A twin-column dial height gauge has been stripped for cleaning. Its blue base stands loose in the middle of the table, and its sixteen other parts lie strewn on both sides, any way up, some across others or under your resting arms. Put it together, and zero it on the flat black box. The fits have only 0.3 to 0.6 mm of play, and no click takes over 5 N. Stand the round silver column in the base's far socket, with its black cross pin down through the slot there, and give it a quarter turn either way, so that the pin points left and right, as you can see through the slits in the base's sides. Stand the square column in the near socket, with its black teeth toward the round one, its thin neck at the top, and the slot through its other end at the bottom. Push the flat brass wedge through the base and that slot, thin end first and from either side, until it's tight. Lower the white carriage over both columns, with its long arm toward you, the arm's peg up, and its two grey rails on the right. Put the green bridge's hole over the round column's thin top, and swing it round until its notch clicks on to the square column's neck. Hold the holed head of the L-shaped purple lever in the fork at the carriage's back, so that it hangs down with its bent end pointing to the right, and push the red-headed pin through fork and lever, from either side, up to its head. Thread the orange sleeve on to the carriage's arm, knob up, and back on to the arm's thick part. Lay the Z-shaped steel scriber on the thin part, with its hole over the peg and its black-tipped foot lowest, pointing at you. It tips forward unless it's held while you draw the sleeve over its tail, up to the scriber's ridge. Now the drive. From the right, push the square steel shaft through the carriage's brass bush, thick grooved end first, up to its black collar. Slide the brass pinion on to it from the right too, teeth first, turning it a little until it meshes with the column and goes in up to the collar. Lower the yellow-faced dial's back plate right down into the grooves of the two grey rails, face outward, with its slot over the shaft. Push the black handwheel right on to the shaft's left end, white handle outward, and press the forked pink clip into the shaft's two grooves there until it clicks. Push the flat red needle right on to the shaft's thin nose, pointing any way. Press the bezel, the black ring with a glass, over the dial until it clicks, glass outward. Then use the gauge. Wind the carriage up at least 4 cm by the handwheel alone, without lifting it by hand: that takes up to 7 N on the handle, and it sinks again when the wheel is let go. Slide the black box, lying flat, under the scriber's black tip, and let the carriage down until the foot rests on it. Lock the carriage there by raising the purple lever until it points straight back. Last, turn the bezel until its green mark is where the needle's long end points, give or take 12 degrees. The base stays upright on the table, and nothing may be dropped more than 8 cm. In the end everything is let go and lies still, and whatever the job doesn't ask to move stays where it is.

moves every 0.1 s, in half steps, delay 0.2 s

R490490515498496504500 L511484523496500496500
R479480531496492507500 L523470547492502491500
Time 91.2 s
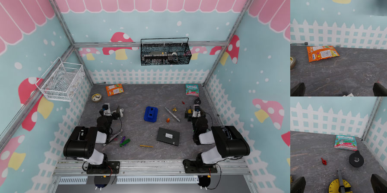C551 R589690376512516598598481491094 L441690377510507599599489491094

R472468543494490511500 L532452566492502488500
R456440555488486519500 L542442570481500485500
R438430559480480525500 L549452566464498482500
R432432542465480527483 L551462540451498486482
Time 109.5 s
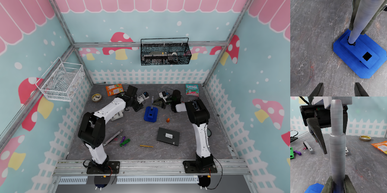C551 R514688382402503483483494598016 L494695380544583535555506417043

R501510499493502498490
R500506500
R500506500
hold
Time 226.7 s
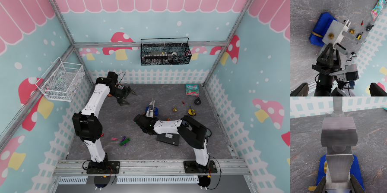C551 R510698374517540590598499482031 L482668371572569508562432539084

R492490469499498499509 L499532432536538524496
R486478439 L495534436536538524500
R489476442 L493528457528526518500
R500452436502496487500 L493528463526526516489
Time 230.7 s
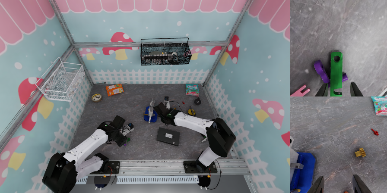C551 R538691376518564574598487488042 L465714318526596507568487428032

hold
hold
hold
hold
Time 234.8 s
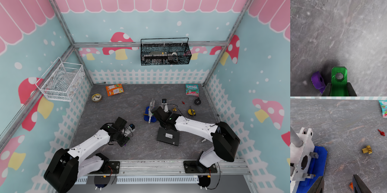C551 R529683365504559580600495498042 L469714324527596513568491428020

R497452439515494524500 L524436566508482500490
R503470459509498519500 L517454547506486500490
R509484478505500511500 L520450553507486499490
R513494496503504506500 L522446559510486499490
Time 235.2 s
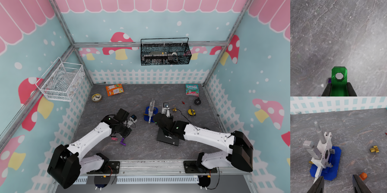C551 R526673354491552585600507506042 L473704334526595519574494433020

R511500497 L531434573513484496490
R511500497 L525446556511488497490
R511500497 L525446556510488496490
R509498497 L527446557510486496490
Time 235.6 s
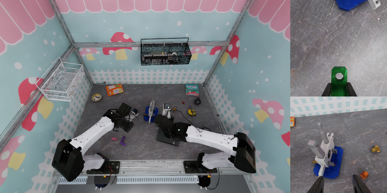C551 R526673354492551585600509505042 L476697342526593525578495437020

R507496499 L533436573513484496490
R503496500 L527448557513488496490
L525448556511488495490
L528446559511488495490
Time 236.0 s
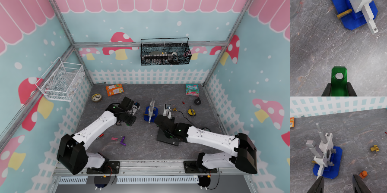C551 R527672354492551586599510504042 L480691350525592530581497442020

L538434575514486495490
L531446559511490495490
L531450556511490495490
L532450557510490496490
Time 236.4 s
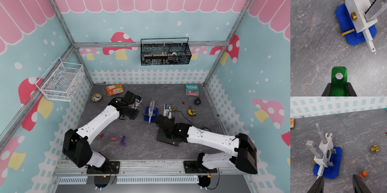C551 R527672354492551586599510504042 L485684359526590535584497446020

L542440570511488495490
L532452555511492495490
L535456552510492496490
L541458552507494496490
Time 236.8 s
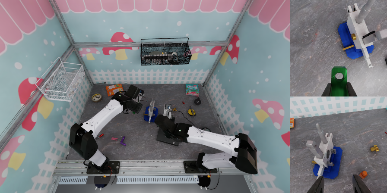C551 R527672354492551586599510504042 L490678367526588540586497450020

L556448571510494493490
L567458568509500495490
L570468560506504497490
L572478553504508499490
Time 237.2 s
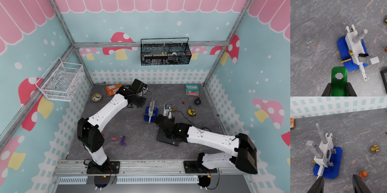C551 R527672354492551586599510504042 L497673376527586543587497451020

L551486534503506500490
L543498520499510501490
L539506510497514503490
L545508510497518503490
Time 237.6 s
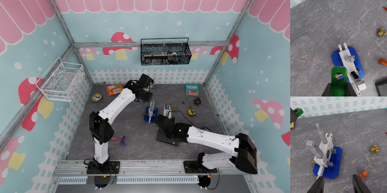C551 R527672354492551586599510504042 L506672382529586542586497448019

L545512507497520503490
L538508505499518501490
L528506504500514500490
L518506505501510499490
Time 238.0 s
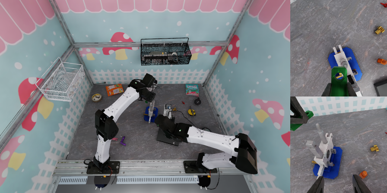C551 R527672354492551586599510504042 L511675383529588537582497443019

L515508505503508497490
L514512506503506497490
L514516506504506499490
L515506510506506497490
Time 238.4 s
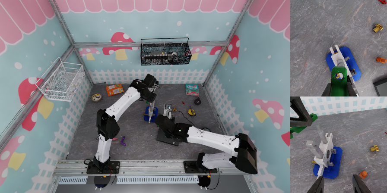C551 R527672354492551586599510504042 L511677382529589535581497442019

L517494512509504495490
L515488510509504495490
L514488509507504496490
L511488506506504497490
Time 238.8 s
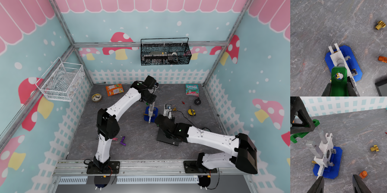C551 R527672354492551586599510504042 L512680383529589535581497442019

L511488506506504497490
L511488506506504497490
L510488505506504497490
L508488506506504497490
L505488506
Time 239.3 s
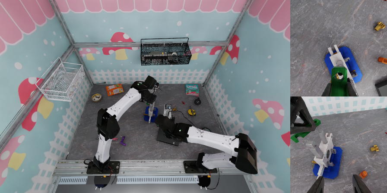C551 R527672354492551586599510504042 L513680382529589536581497441019

L504490504
L503492503
L501492501
L501494501
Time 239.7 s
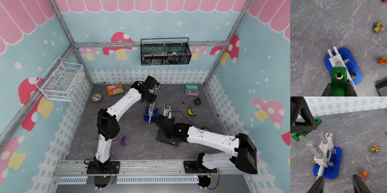C551 R527672354492551586599510504042 L513679383530588537580498440019

L500494500
L500494500
L500494500
L500494500
L500496500
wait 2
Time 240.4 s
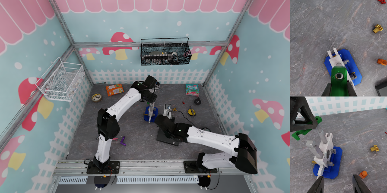C551 R527672354492551586599510504042 L513678383531588537580497440020

L497504497498500504490
L496508496500500508490
L495510494500500508490
L495514494497500508490
L490514495497498508490
L489514497497498508490
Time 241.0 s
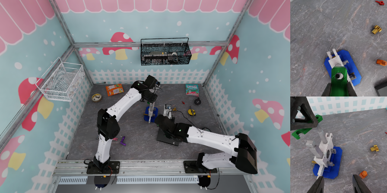C551 R527672354492551586599510504042 L514678383531587538579498439020

L490514498498498507490
L492514497497498506490
L493514498497498506490
L494514497
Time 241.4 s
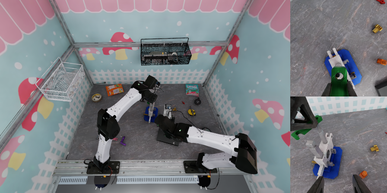C551 R527672354492551586599510504042 L514678383530588538580499439020

L496512498
L499512499
L501510499
L501510499
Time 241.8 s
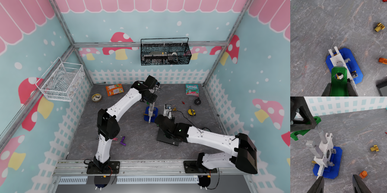C551 R527672354492551586599510504042 L513678383528588538580500440020

L500510500
L500510500
L500510500
L500510500
L500508500
L500506500
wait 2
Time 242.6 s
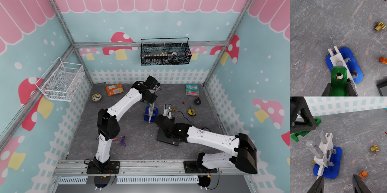C551 R527672354492551586599510504042 L513679383528589537580500440020

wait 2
L499500501
L497502503
L497502503
L500502503
hold
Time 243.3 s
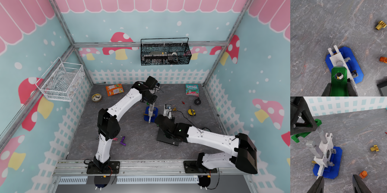C551 R527672354492551586599510504042 L513680382527589536580500440020

L501500504
L500498503
hold
L501496501
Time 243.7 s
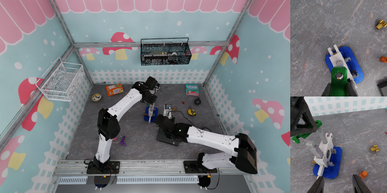C551 R527672354492551586599510504042 L513681382527589536580500440020

L501494501
L501494501
L500494503
L501494501
L501494501
L501494501
L501494501
L500496500
L500494500
L500496500
L500496500
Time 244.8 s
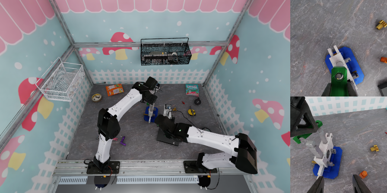C551 R527672354492551586599510504042 L513681383528589536580500440020

L500496500
L500496500
L500496500
L500496500
L500496500
L501498499
L501500499499500501490
hold
L500502500
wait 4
L500508500
L500514500
L500520500
L500524500501500501490
L500528500
L501524501
L500516503
L500514503
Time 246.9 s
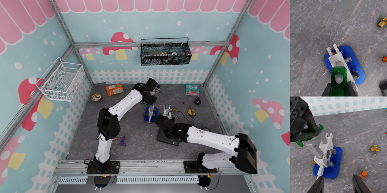C551 R527672354492551586599510504042 L513685382527590535580500440020

L499508501
L497504500
L497504500
L496506498
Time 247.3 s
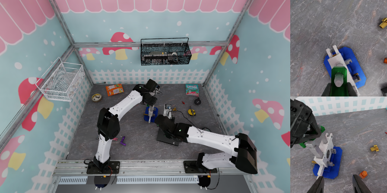C551 R527672354492551586599510504042 L513686383527589536580500440020

L496504498
L496506498
L497504500
L497504500
L497504500
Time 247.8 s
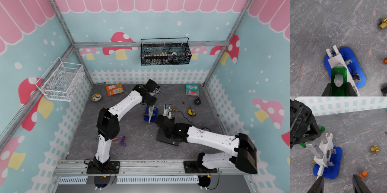C551 R527672354492551586599510504042 L513686383528589537580500440020

L497504500
L497504500
L497504500
L497504500
L499504499500488503490
L500502497500478500490
L500502497500470500490
L500502497499464499490
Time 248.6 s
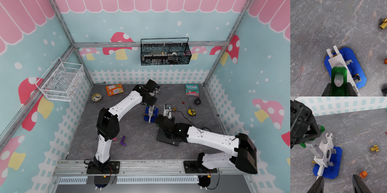C551 R527672354492551586599510504042 L513686383526589539581502441020

L500502497499462499490
L503502497497460500490
L503502497496460498490
L504504499496458498490
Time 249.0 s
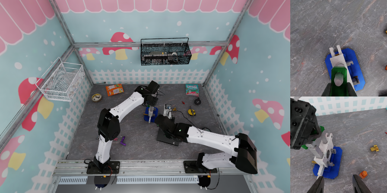C551 R527672354492551586599510504042 L513686382520588543589502455020

L504502502497458497490
L504502502497458497490
L504502502499458499490
L504502502499458499490
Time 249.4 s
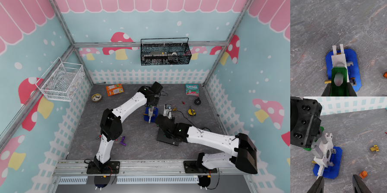C551 R527672354492551586599510504042 L514686382513588545595502469020

L504502502499468499490
L504502502499478499490
L501502501499486499490
L501502501499492499490
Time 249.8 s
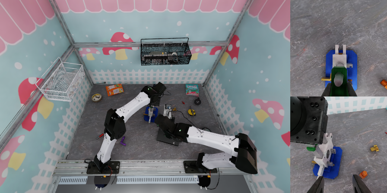C551 R527672354492551586599510504042 L514686382506589546599502484020

L503502500500494500490
L504502502
L504502502
L504502502
